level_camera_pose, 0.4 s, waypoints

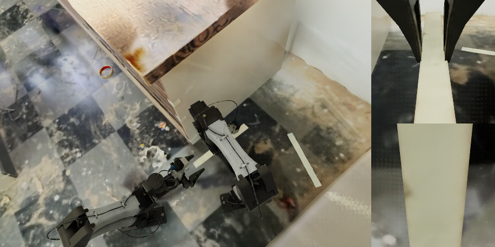R -65 932 342, 1 100 -2, 58 -3 -81, 25. L -146 946 287, 81 14 57, 58 -1 -82, 67. Camera 1107, -18 88 43, 98 20 0
R484733336501600498558497419025 L464736322581514557558499418067

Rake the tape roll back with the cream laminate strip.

R483732336500600498558498419000 L464736322581515557558499418066
